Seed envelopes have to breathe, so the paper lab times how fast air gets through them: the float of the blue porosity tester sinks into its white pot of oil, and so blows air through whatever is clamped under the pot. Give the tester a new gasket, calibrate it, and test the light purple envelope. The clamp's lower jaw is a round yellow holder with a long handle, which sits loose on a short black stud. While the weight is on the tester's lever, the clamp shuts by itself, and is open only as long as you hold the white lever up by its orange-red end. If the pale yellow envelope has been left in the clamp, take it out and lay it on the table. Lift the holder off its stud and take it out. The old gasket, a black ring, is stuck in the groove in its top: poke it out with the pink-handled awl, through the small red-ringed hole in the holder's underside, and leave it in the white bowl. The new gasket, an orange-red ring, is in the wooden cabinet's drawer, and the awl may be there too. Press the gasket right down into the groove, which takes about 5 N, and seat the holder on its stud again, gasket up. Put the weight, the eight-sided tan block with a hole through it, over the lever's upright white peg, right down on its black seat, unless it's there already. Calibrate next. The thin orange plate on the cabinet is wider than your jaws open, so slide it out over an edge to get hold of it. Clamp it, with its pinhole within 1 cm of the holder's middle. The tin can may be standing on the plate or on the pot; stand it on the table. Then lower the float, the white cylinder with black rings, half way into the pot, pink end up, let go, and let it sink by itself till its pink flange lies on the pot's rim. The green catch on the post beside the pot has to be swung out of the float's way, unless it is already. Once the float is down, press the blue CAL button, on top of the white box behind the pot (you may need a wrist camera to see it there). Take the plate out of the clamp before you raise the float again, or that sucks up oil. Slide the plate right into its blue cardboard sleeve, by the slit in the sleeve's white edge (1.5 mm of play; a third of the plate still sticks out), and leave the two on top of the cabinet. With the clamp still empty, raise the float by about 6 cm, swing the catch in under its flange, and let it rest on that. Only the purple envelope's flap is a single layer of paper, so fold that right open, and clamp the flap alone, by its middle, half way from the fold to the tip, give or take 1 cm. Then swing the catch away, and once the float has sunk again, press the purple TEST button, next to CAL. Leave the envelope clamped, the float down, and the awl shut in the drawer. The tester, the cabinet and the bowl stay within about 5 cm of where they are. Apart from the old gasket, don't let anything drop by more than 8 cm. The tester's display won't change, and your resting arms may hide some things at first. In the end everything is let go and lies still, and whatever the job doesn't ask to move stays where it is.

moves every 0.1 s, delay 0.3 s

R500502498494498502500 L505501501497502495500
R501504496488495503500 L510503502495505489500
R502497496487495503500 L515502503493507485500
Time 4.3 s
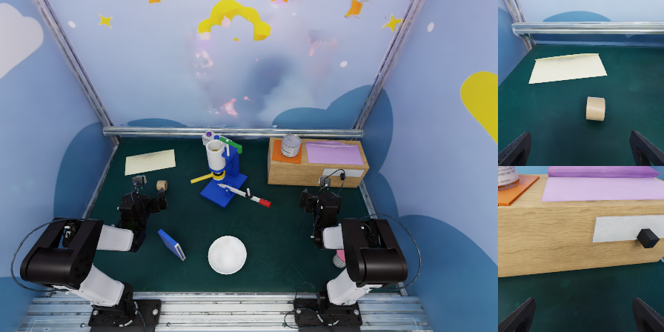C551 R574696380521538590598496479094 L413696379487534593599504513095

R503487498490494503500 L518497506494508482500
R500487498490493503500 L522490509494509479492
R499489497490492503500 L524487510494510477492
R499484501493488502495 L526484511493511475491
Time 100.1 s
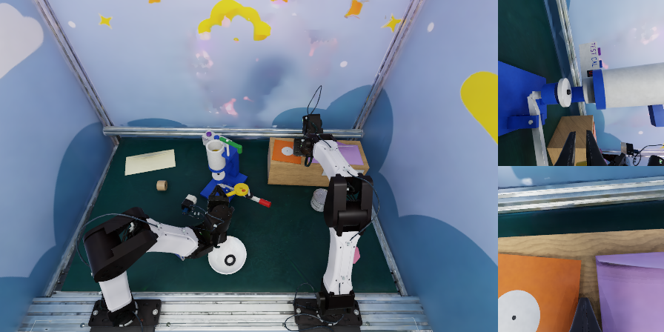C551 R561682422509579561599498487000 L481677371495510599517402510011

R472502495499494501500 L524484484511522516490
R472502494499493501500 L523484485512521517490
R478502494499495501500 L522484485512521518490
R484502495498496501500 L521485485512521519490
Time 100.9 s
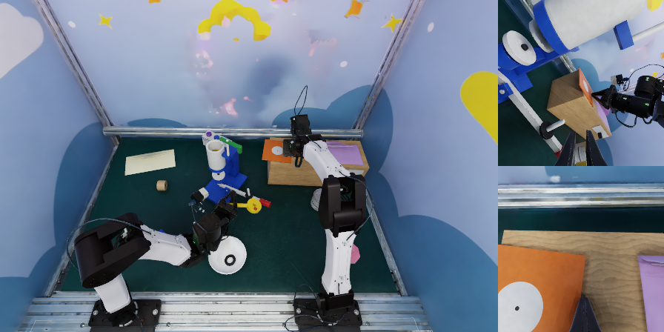C551 R551682422506578562600497494000 L495674363534504594543410488011

R500465482502499510500 L503488493517508526490
R500467475503501517500 L500489495527505543490
R499468469504502524500 L498489496535503557490
R496467471506503528500 L497490496540503565490
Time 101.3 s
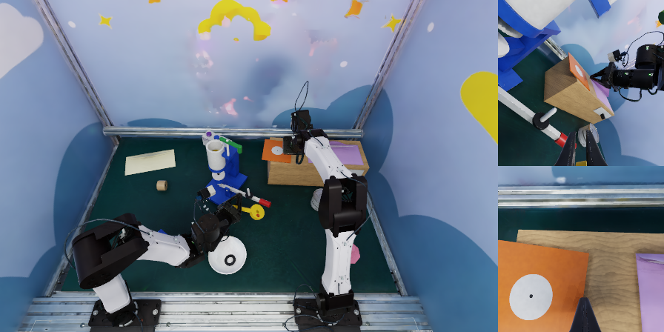C551 R550678420503580560600500496000 L500674360546503588552418476011

R492468475507503530500 L496490497542503569490
R490471477508503530500 L496490497543502571490
R488472478508502531500 L496490497544502571490
R488471478508502531500 L496489497544502572490
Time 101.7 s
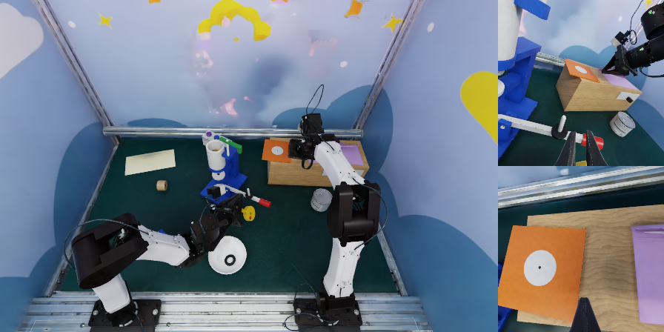C551 R551676412491581558599515494000 L500674360549504587579455458011

R489467480509502531500 L495489497544502572490
R489467479510502531500 L496489497544502572490
R489467479510502531514 L502492500538504557490
R488469479510502531506 L508495505531506543490
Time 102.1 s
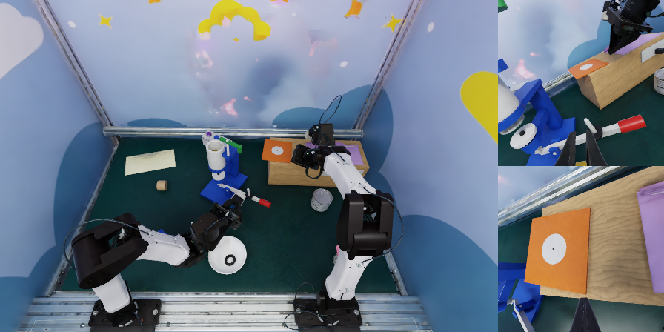C551 R550675404470574560589545488000 L500676360550505587578541453011

R488470482510502529505 L514498508525508531490
R489471483510501528500 L519501511521509525490
R490472485510501526506 L522498510520510521490
R492473486510501524505 L523495509520511519490
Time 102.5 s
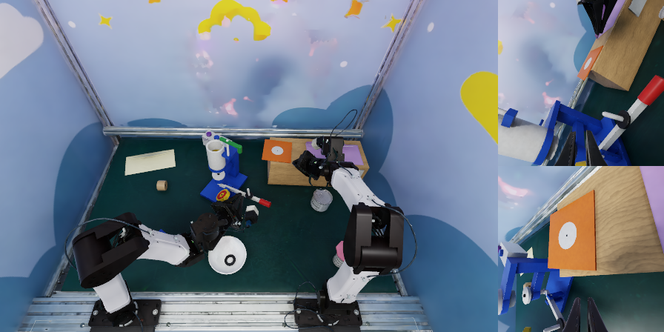C551 R548674397455562564572568485006 L499677361551505586539587471011

R492473486510501522507 L523495509520511518490
R493473487510501521505 L523496509520511518490
R494473487511500520506 L517503509517509515490
R495473488511500519500 L510508508514507511490
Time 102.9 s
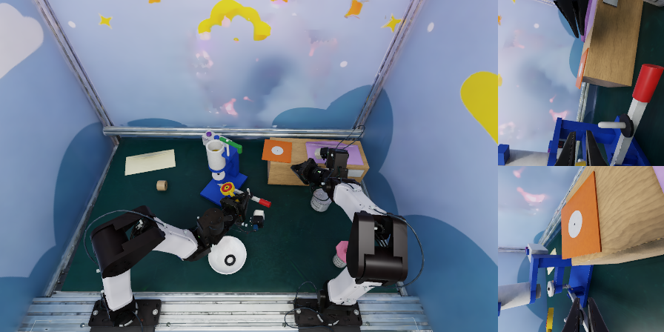C551 R546675391444549567553583483010 L505681366557506582515597482011

R495473488510500518506 L502510508510503506490
R495473488510501517500 L497507508508501502490
R496472491510500512500 L497496506507501499490
R497473491510500511500 L495488507507500497490
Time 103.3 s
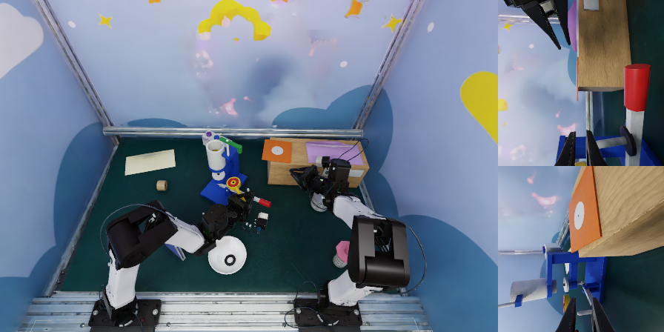C551 R545676388438537569535592483017 L509686370562508578498600492011

R498473492510500510500 L494485507506499497490
R499477490509500509500 L494486508506499497490
R498479489508500510506 L496488505505499498490
R498480489508501511506 L498488503505500498490
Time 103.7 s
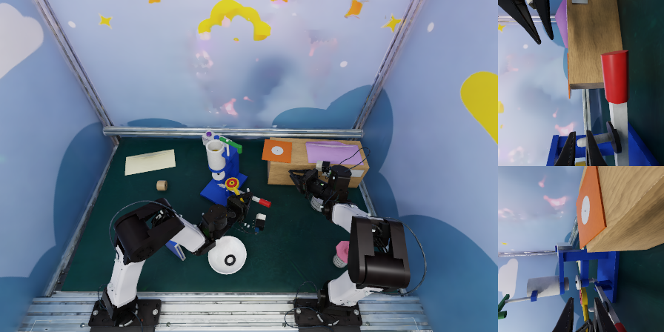C551 R544675386435528571524596484020 L507690372561508578494600494011

R498481490508500509500 L500489501505501498490
R498482490508500509500 L500489500505501498490
R498483490508500510500 L500489500505501498490
R499487491506500508500 L500489500504501498490
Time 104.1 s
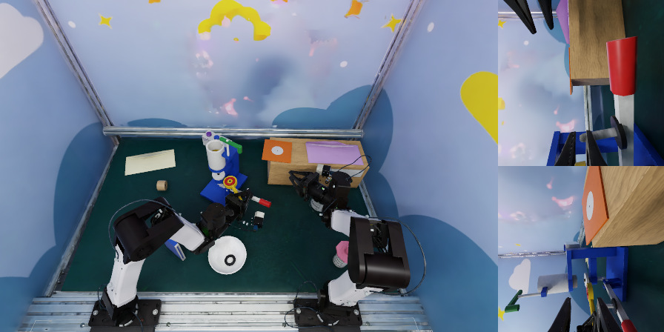C551 R543674384434520572514598485026 L506689374560507580495600494011

R499487493506500505500 L500491500504501498490
R499485496506500503500 L500494500
R500486496506500501500 L500496500
R500490495504500501500
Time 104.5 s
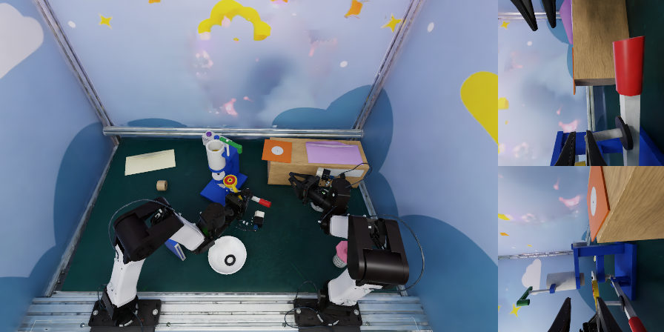C551 R543674382433513573505599487026 L506688374560505580496600496011

R499492495504500500500
R499493496503499500500 L500503500
R500492497503500500500 L500503500
R500492498503500500500 L500503500
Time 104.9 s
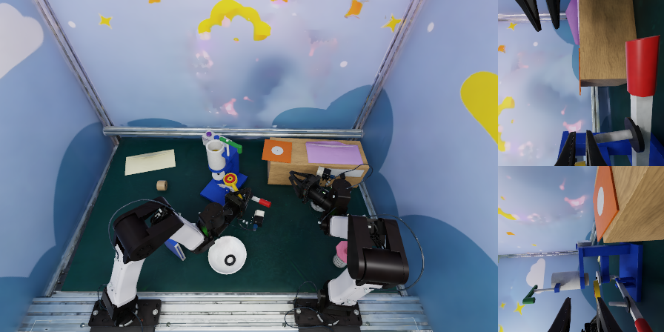C551 R543672382433509574502599490026 L506686374561502579498600500011

R500494498 L500502500
R500497499
hold
hold
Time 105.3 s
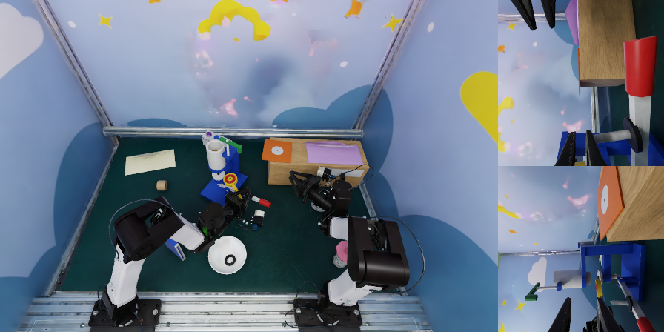C551 R542670381433508574502600492026 L506686374561502579497600499011

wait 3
L500502500499501501490
L499502500499502503490
L499502500499503504490
L499502499499504505490
L499499498500505505490
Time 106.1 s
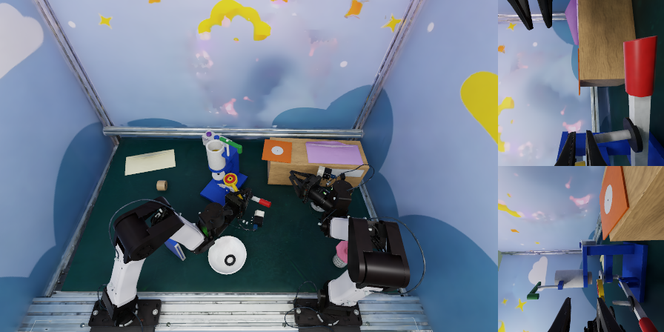C551 R542669380433507574502600493026 L506686374561502579497600499011

L499498497500505505490
L498495497500505504490
L497493497500504504490
L496492497501504504490
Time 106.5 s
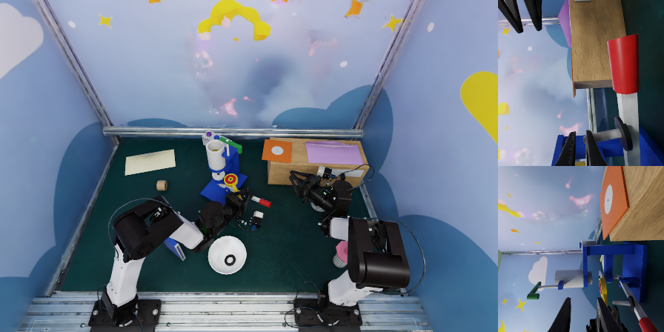C551 R542669380433507574502600493026 L506689374564506577493600498011

L496492497501504504490
L496493497501504504490
L496493497500504504490
L496493497501503503490
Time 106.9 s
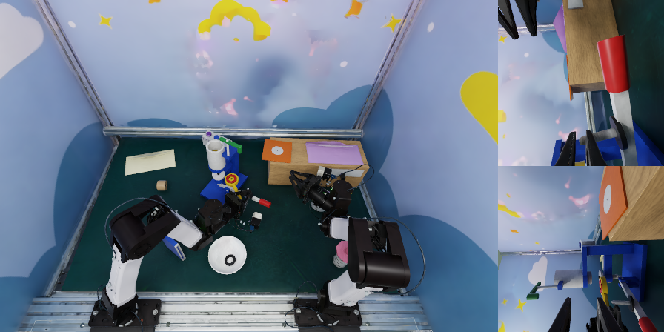C551 R542670380433507574502600493026 L506689374567510574489599497011

L496493497501502502490
L496492497
L496492497
L496491497
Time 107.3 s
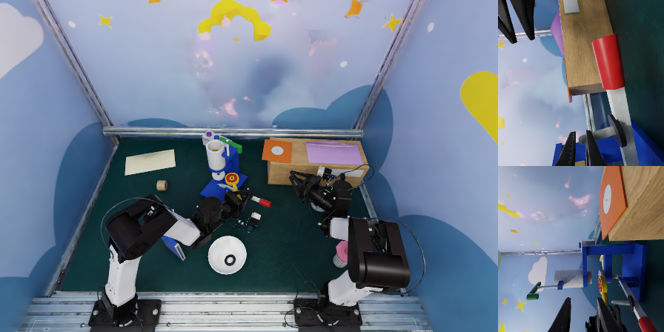C551 R542670380433507574502600493026 L505690374569512572485599497010

L498491498
L499493499
hold
hold
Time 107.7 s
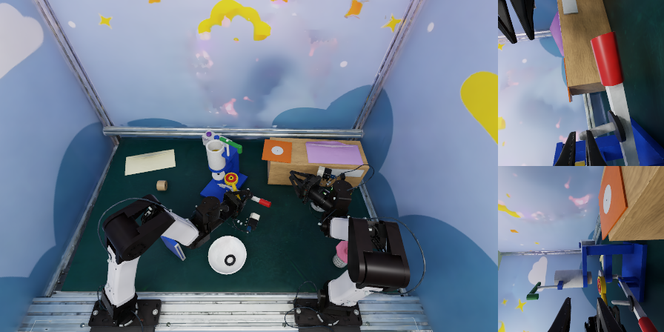C551 R542670380433507574502600493026 L505689374569513571484599498010

hold
hold
hold
hold
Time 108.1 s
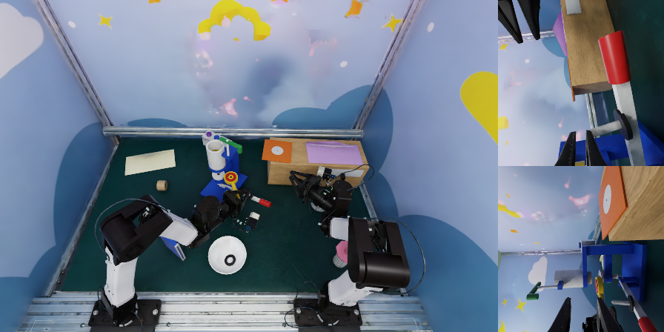C551 R542670380433507574502600493026 L504688373569512571484599498010

L494500505500498500490
L489499511500497500491
L483499516500495500491
L483498516500495500490
L489498511500496500490
L492499508
L493499507500498500490
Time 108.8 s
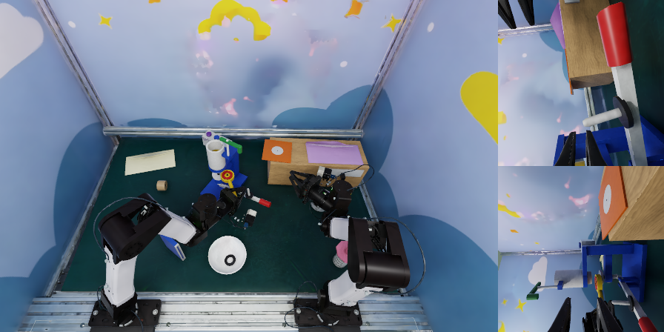C551 R542670380433507574502600493026 L501688376567512573484599498010

L492499508500497500490
L492498507
L495498505
L495498505501498499490
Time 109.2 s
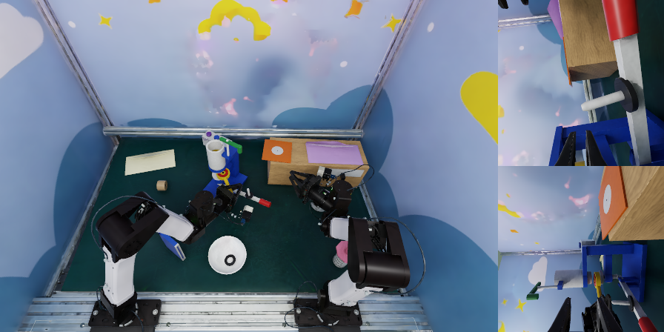C551 R542670380433507574502600493026 L497688380564513576484599497010

L495498505
L495499505500498499491
L495499505
L497498503
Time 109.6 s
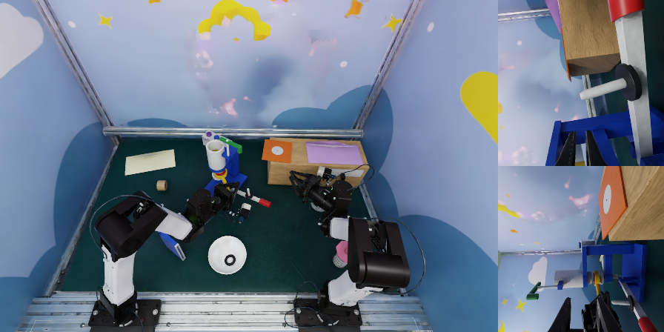C551 R542670380433507574502600493026 L495688382562513577484599496010

L499498502
hold
hold
hold
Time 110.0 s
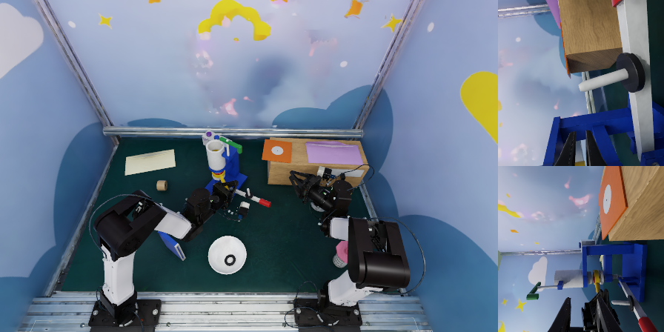C551 R542670380433507574502600493026 L493688383561513578484599496010

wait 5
L500501500
L500503500
L500504500
L500506500
L500509499
L499511499
L499513499
L499515499
L499516499
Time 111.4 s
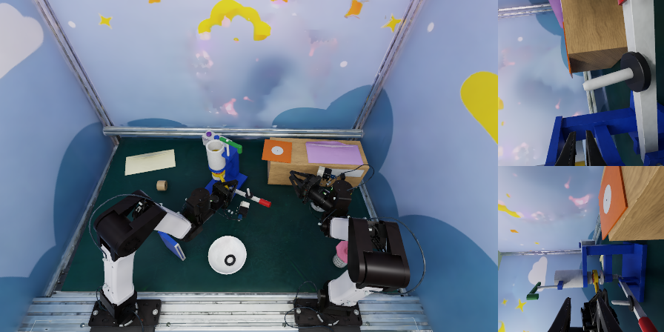C551 R542670380433507574502600493026 L493687383561512578485599497010

L499516499
L499516499
L499516499
L499515499
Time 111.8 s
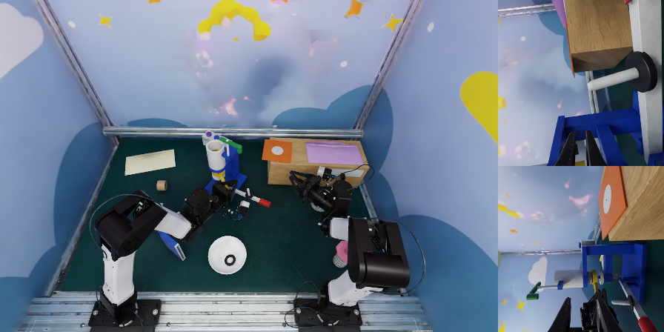C551 R542670380433507574502600493026 L493686383561510578486599498010

L499508499
L500503500
L500503500
L500503500
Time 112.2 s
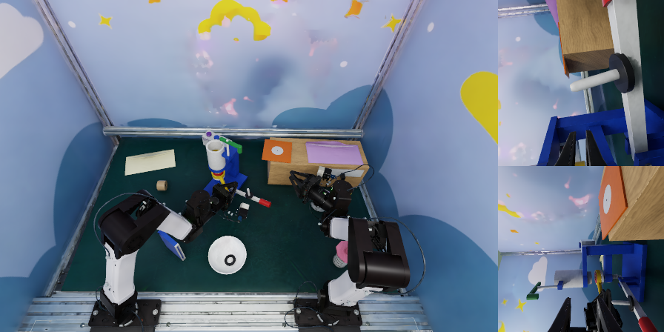C551 R542670380433507574502600493026 L493689383561512578485599497010

L500502500
L500502500
L500503500
L500502500
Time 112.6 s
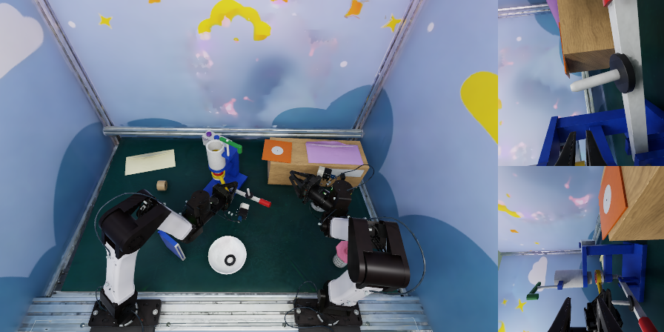C551 R542670380433507574502600493026 L493689383561511578486599497010

L500502500
L500502500
L500502500
L500502500500500501540
L500502500500500501540
L500502500500500501529
L500502500
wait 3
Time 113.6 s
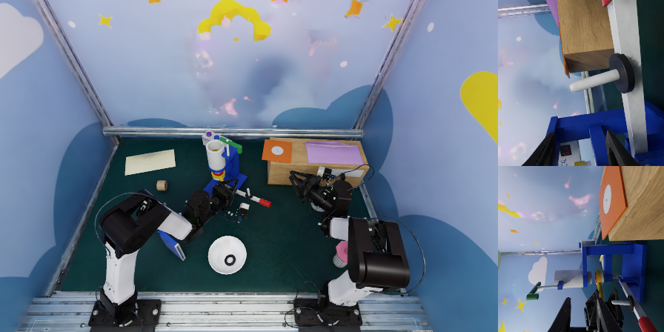C551 R542670380433507574502600493026 L493690383561511578485599497050

L508499493500502501500
L517497485500504501500
L523496480500506501500
L527493476501508500500
L523486478501507499500
L518478480502506499500
L511465485502504499500
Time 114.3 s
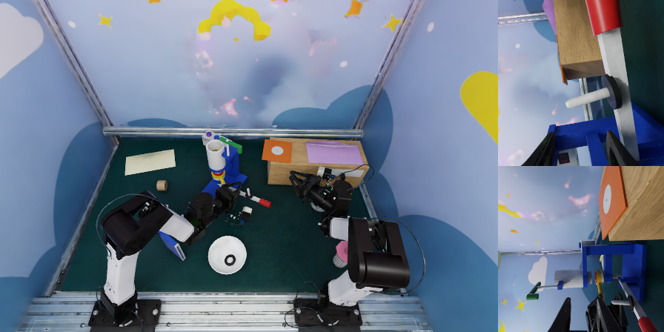C551 R542670380433507574502600493026 L496691380563513576484599496050

L506452487503503498500
L500446489503502497500
L495450491501500498500
L486463493497498501500
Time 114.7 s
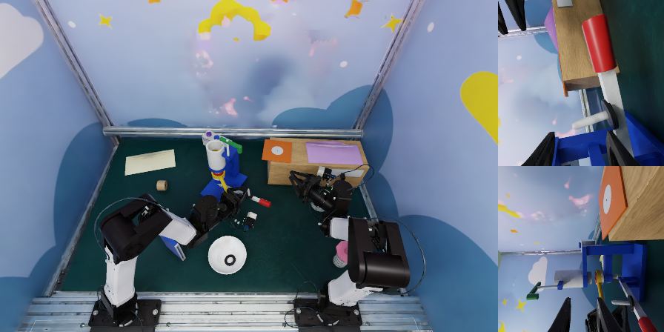C551 R542670380433507574502600493026 L502689374568515572482598496050

L477473495493496503500
R494494496505501493500 L467483498490494504500
R488487491510502486500 L459492500487492504500
R484482487514502480500 L455500500485491505505
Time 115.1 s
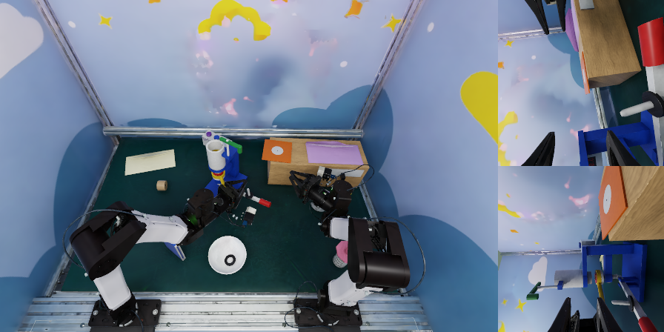C551 R542670380433507574502600493026 L501676372568513572484599497050

R482483487515503477500 L456504498484492505505
R484490489513505476500 L458504496484492505500
R485495490511506476500 L458504495484493505500
R486495491512507475500 L459503495484493505500
